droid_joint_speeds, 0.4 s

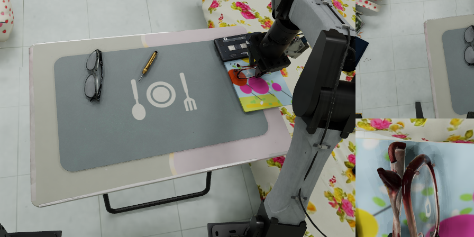R joints -9 129 102 -65 -2 63, 419 -316 21, -3 5 -100, -95 -31 2, 30. L joints 14 77 98 -83 7 10, 277 307 305, 48 -1 -88, 3 -100 3, 92. Camera -9 0 714, 38 -13 -92, -5 -99 12

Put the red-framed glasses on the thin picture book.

[-0.01, -0.09, 0.11, -0.07, 0.01, -0.02, 0.57, 0.00, 0.00, 0.00, 0.00, 0.00, 0.00, 0.00]
